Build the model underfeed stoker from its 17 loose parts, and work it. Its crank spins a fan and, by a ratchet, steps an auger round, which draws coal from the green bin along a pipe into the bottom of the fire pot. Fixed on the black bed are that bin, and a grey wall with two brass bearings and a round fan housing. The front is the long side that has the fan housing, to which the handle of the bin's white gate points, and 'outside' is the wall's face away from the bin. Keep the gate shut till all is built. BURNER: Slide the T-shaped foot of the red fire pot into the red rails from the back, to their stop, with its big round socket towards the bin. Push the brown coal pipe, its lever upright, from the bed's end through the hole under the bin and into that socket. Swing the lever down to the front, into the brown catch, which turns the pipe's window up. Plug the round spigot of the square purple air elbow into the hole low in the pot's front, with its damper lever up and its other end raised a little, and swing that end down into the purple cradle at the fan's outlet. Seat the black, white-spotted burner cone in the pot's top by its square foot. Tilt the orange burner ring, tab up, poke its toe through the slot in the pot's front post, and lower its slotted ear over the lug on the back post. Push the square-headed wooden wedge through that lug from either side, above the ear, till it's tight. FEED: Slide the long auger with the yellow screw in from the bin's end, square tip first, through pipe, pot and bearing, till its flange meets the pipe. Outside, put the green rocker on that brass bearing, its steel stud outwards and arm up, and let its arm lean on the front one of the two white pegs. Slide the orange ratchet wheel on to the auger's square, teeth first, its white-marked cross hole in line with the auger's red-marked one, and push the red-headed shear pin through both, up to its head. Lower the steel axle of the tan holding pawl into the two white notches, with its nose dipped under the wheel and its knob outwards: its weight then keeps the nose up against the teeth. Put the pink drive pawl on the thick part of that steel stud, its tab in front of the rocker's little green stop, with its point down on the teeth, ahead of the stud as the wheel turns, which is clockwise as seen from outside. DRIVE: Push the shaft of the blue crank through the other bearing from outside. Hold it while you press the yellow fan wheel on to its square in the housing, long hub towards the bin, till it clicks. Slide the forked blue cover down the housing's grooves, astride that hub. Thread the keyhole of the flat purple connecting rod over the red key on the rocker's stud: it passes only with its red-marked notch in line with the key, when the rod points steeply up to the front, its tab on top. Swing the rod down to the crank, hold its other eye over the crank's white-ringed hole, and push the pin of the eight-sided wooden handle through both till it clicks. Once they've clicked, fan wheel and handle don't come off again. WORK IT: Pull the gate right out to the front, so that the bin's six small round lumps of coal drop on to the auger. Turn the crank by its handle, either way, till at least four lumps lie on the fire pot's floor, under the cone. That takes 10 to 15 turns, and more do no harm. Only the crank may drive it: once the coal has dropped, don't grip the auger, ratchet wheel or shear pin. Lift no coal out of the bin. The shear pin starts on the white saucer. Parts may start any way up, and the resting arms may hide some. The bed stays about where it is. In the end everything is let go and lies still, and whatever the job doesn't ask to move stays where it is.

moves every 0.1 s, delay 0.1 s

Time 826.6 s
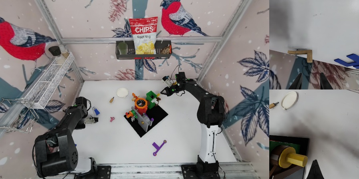C550 R552680395437572529568532567000 L400682326449586501524515404030

L487506499499498501500
L490506498
L490507498
L490508499499499502500
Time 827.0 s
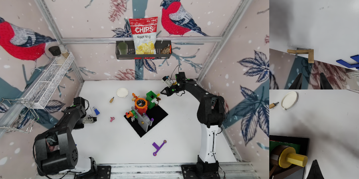C550 R552680395437572529568532567000 L397683326449586501526516405030

L490508499
L492506499
L493504498
L493502497
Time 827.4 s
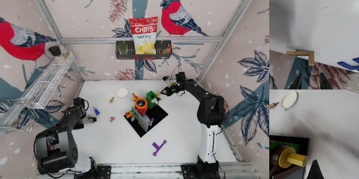C550 R552680395437572529568532567000 L396685327449586501527517405030

L494502497
L494502496
L494502496
L494502496
L494502497
L494502497
L494502497
